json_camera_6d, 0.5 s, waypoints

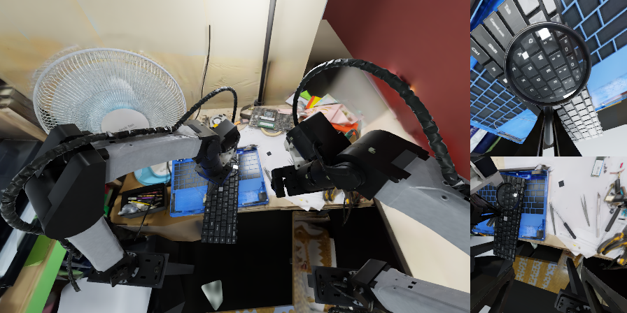R 144 69 489, -16 26 95, 97 -12 19, 93. L -57 81 637, 9 52 85, 84 42 -34, 13. Camera 623, -4 -51 -86
{"right": {"position": [0.144, 0.069, 0.489], "rotation": [-0.165, -0.957, 0.239, 0.974, -0.120, 0.192], "gripper": 0.093}, "left": {"position": [-0.057, 0.081, 0.637], "rotation": [0.534, -0.747, 0.396, 0.840, 0.419, -0.344], "gripper": 0.013}}

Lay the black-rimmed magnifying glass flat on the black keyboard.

{"right": {"position": [0.144, 0.069, 0.489], "rotation": [-0.165, -0.957, 0.237, 0.974, -0.120, 0.193], "gripper": 0.093}, "left": {"position": [-0.057, 0.094, 0.621], "rotation": [0.418, -0.828, 0.373, 0.902, 0.329, -0.280], "gripper": 0.000}}
